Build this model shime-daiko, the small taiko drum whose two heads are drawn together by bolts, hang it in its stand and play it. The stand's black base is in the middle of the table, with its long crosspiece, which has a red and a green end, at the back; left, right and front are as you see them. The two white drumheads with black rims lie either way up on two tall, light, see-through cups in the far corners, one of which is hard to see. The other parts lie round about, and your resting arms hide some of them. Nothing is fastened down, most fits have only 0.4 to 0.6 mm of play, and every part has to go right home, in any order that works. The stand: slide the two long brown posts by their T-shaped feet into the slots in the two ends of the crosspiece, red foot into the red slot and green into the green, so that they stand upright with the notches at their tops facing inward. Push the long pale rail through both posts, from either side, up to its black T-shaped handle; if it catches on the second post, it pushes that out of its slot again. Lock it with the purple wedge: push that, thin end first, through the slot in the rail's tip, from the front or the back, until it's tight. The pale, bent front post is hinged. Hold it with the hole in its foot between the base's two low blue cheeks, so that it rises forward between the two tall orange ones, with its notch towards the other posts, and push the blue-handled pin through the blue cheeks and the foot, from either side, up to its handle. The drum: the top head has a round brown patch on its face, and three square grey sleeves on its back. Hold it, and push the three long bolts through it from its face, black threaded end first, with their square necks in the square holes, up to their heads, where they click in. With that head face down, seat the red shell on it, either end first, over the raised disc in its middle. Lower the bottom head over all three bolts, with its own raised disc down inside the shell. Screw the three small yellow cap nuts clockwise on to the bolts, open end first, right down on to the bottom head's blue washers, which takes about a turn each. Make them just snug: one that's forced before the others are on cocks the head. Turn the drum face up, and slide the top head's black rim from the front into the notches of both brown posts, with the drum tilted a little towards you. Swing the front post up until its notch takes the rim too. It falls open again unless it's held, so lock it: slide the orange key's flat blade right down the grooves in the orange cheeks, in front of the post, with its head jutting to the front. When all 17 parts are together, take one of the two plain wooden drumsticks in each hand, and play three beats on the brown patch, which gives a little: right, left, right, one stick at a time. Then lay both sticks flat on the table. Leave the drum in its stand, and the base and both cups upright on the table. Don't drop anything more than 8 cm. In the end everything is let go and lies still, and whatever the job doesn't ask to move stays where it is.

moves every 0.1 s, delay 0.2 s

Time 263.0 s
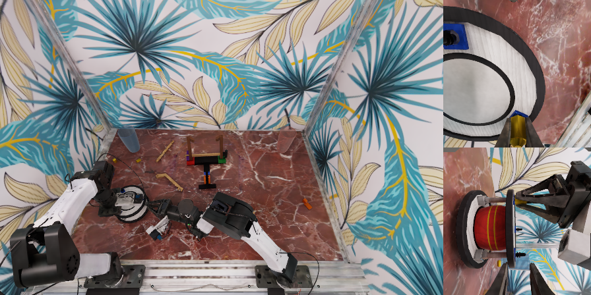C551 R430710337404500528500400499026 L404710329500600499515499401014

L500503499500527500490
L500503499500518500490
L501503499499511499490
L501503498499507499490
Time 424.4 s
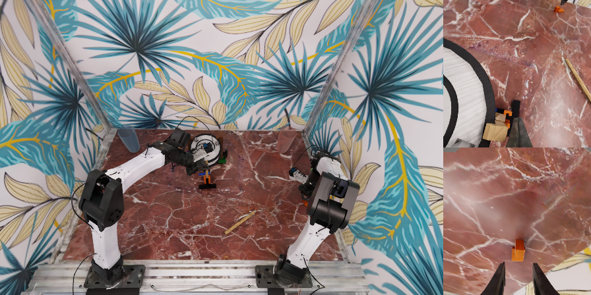C551 R604722352507599491580500560030 L492695371571570510523490403000

R499519499500507501500
R499517499500505501500
R499516499500504501500
R499517500500503501500
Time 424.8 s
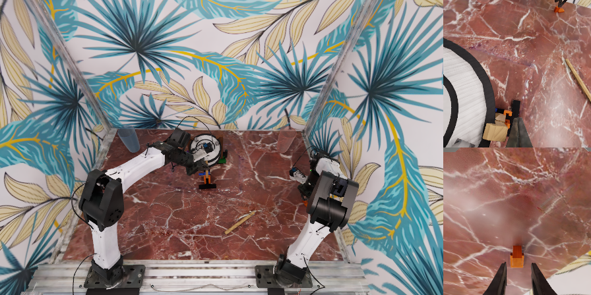C551 R605725352507599492584499555029 L492695371571570510523490403000

R498518499
R498516499
R498512499
R498509500
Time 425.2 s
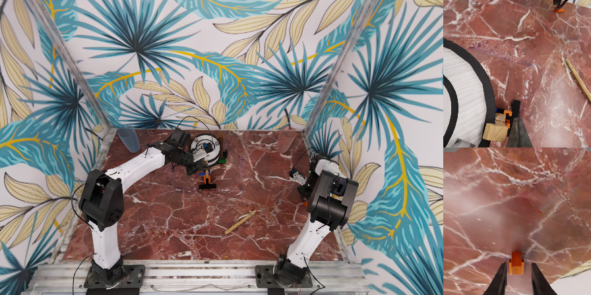C551 R605728352507599491584499554029 L492695371571570510523490403000

R498508499
R497508498
R497508498
R497507498
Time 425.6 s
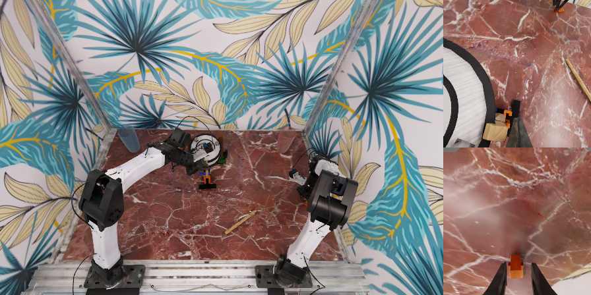C551 R605729352507599492584499554029 L492695371571570510523490403000

R498505500
R499502501
hold
hold
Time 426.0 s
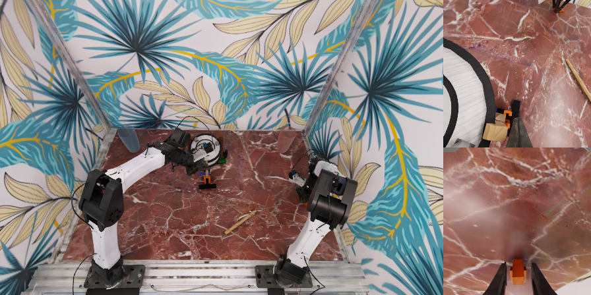C551 R605731352506599491585499553029 L492695371571570510523490403000

hold
R499500500500500500471
R499500499500500500471
R500500499500500500489
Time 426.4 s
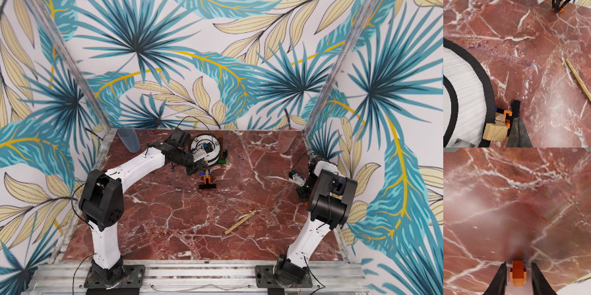C551 R604731352506599491585500552020 L492695371571570510523490403000

R500500499500500500489
R500500499500500500489
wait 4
R499480499
R499460498
R485456496506501502490
R473456497514502502490
R466466495516503503490
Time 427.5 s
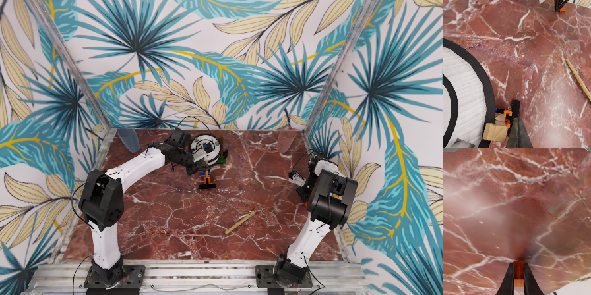C551 R604728351505599490585501552011 L492695371571570510524490403000

R460477495517503504490
R459481500519504505490
R464482503519504504490
R464478506521505504490
